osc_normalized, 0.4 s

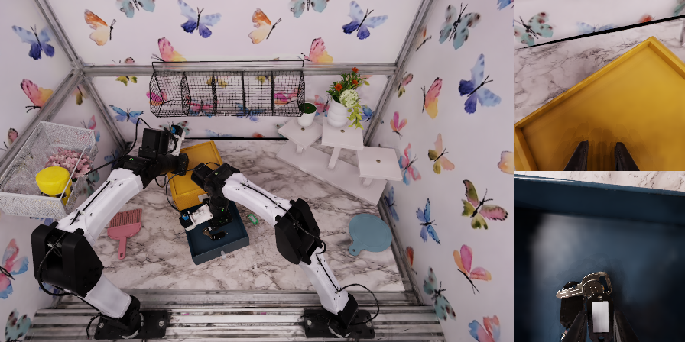R 270 79 116, -12 24 -96, 89 46 0, 21. L 451 186 237, 70 -18 -69, -25 -97 -1, 21. Camera -117 -62 893, 62 0 -78, 0 -100 0

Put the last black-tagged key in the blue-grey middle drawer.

[-0.003, 0.003, -0.021, -0.002, 0.005, -0.001, 0.56, 0.000, 0.000, 0.000, -0.004, 0.001, 0.000, 0.54]
